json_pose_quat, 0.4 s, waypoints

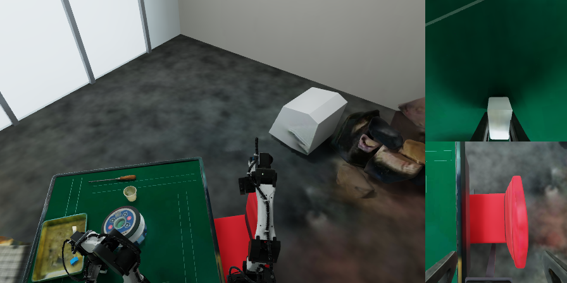R 276 -273 305, 47 0 -88, -1 -100 -1, 94. L 143 406 21, 0 0 -100, 30 95 0, 21. Camera -439 4 1328, 70 -10 -71, -14 -99 0
{"right": {"position": [0.276, -0.273, 0.305], "rotation": [0.003, -0.970, 0.005, -0.242], "gripper": 0.094}, "left": {"position": [0.143, 0.406, 0.021], "rotation": [0.000, -0.150, -0.989, 0.002], "gripper": 0.021}}

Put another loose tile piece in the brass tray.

{"right": {"position": [0.276, -0.273, 0.306]}, "left": {"position": [0.143, 0.410, 0.067], "rotation": [0.002, -0.197, -0.980, 0.001], "gripper": 0.000}}
